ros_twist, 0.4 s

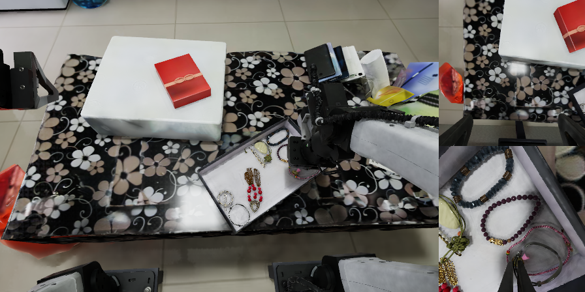R 271 -220 43, 18 1 -98, -11 -99 -3, 5. L 273 280 313, 45 1 -89, 4 -100 1, 94. Camera 52 0 566, 46 -3 -89, -4 -100 2

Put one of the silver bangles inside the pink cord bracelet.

right_twist: {linear: {x: -0.005, y: -0.011, z: -0.004}, angular: {x: -0.07, y: -0.04, z: 0.04}}
right_gripper: {position: 0.000}
left_twist: {linear: {x: 0.000, y: 0.000, z: 0.000}, angular: {x: 0.00, y: 0.00, z: 0.00}}
left_gripper: {position: 0.094}
